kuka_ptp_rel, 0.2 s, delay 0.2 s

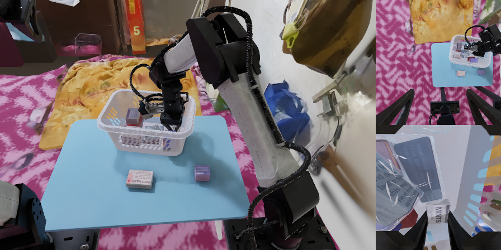R joints 26 143 102 -48 4 -51, 416 -41 29, 4 -6 -100, 97 -23 5, 36. L joints 11 78 97 -85 6 12, 273 266 404, 43 -3 -90, -3 -100 1, 94. Camera -166 -11 576, 73 -10 -67, -9 -99 5

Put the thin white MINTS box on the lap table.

R: PTP_REL {A1 -0.04, A2 -1.89, A3 2.13, A4 -4.16, A5 -0.04, A6 -0.04}
R: GRIP(32.2)
L: GRIP(93.5)
